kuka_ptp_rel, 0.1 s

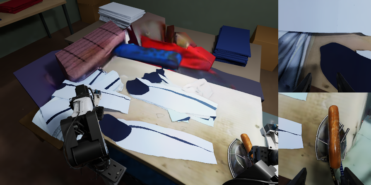R joints -35 84 71 -63 -20 -51, 284 -343 164, 39 16 -91, 33 -94 -2, 65. L joints 50 65 35 -39 13 27, 181 381 72, 40 14 -91, 35 -93 1, 45. Camera -157 -62 775, 61 34 -72, 49 -87 0

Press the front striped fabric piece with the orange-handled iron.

R: PTP_REL {A1 -0.55, A2 0.47, A3 0.25, A4 -0.12, A5 -0.21, A6 -0.52}
R: GRIP(65.8)
L: GRIP(44.4)
